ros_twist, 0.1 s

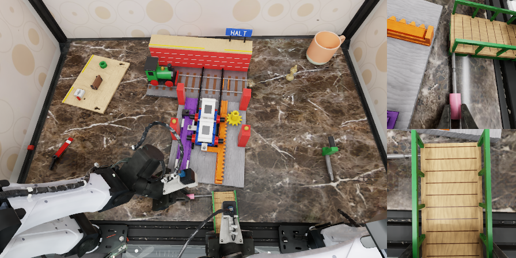R 10 -65 31, 43 0 -90, 3 -100 1, 67. L 113 49 19, -9 -72 -69, -98 -6 20, 12. Camera -3 5 702, 43 3 -90, 1 -100 -3

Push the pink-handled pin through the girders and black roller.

right_twist: {linear: {x: 0.000, y: 0.000, z: 0.000}, angular: {x: 0.00, y: 0.00, z: 0.00}}
right_gripper: {position: 0.026}
left_twist: {linear: {x: 0.001, y: -0.016, z: 0.006}, angular: {x: 0.00, y: 0.00, z: 0.00}}
left_gripper: {position: 0.000}
